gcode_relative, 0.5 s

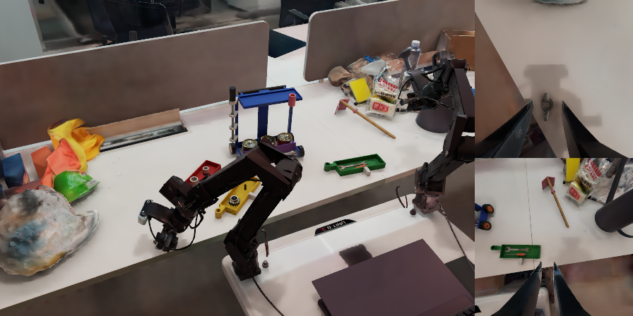R 214 -380 226, 56 -6 -82, -11 -99 0, 17. L 180 486 21, 28 48 -83, 85 -52 -1, 43. Camera -663 619 930, 73 -32 -60, -40 -92 0

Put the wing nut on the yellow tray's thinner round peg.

T1 G91 G1 X0.0 Y0.0 Z0.0 A0.0 B0.0 C0.0 S16.3
T2 G91 G1 X2.1 Y1.4 Z-3.2 A0.1 B-0.3 C-0.2 S3.1
